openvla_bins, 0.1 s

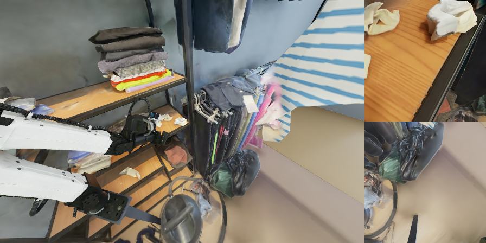R 532 -30 202, 19 33 92, 97 6 -23, 94. L -118 60 567, 42 -8 90, 89 25 -39, 93. Camera 768, -11 -74 -67

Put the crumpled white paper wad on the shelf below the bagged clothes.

128 128 128 128 128 128 255 131 126 130 130 129 128 255
